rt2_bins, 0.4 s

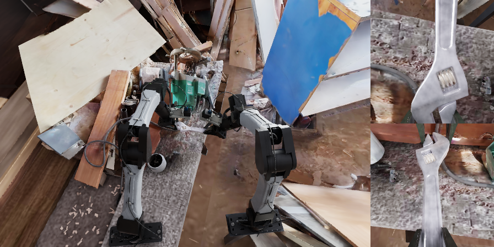R 385 -88 97, 17 74 -65, 97 -24 -3, 21. L 428 46 94, -12 -42 -90, -98 22 3, 36. Camera -123 37 973, 53 -3 -85, -9 -100 -2

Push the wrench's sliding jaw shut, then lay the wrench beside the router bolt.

0 128 128 128 128 128 128 255 128 128 128 128 127 129 199
